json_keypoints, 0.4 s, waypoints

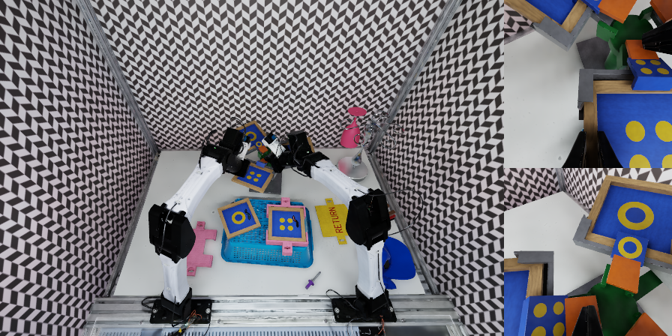R 513 1 195, 50 67 -55, 81 -59 2, 0. L 452 106 207, 48 -22 -85, -43 -90 -1, 12. Camera -107 58 905, 63 1 -78, -1 -100 -1
{"right": {"points": [452.9, -79.5, 260.8, 504.9, 6.7, 194.6, 521.0, -5.1, 195.0]}, "left": {"points": [395.3, 132.6, 309.6, 445.3, 91.3, 207.3, 459.3, 120.6, 207.5]}}

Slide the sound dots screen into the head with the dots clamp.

{"right": {"points": [452.1, -77.8, 255.6, 500.8, 9.1, 188.0, 517.2, -2.4, 188.0]}, "left": {"points": [399.8, 129.7, 309.7, 453.2, 93.9, 207.9, 461.5, 112.0, 207.9]}}
